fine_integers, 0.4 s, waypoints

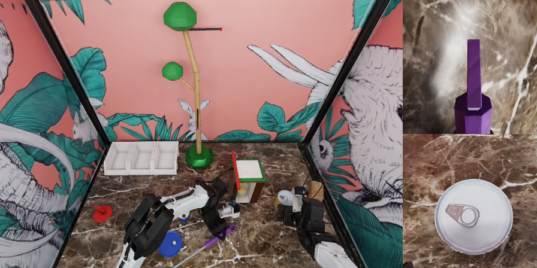R 312 -338 83, 74 -9 -67, -11 -99 1, 91. L 223 -53 26, -44 -37 -82, -74 -37 57, 18. Camera -48 15 882, 70 1 -71, 0 -100 -1
31242,-33811,8261,28207,-1475,12533,9050,22257,-5276,2633,21932,-12955,-2655,1785

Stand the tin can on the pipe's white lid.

31250,-33810,8268,28183,-1474,12555,9073,21750,-5094,2448,21881,-12826,-2977,0
